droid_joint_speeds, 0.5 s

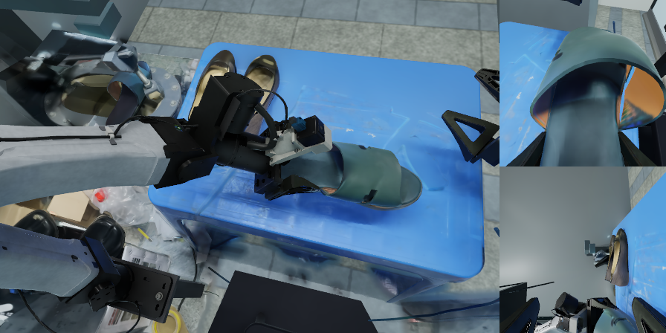R joints -4 100 31 68 -61 90, 374 -188 317, 54 84 -1, -2 0 -100, 91. L joints -36 91 42 6 35 26, 256 8 239, 15 -82 -56, -98 -20 4, 66. Camera 59 -2 708, 35 22 -91, 25 -96 -13

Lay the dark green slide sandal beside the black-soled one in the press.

[0.00, 0.00, 0.00, 0.00, 0.00, 0.00, 0.00, 0.70, -0.71, -0.12, -0.69, -0.05, 0.05, 0.73]
